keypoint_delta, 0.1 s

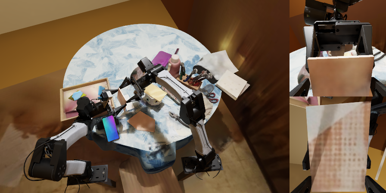R -123 690 457, -85 25 -47, 51 19 -84, 84. L -146 714 450, 86 3 50, 49 20 -85, 94. Camera 942, -2 84 54, 100 2 0

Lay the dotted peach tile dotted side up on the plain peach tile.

R499503502520501464480487532 L500502500502501496498499504
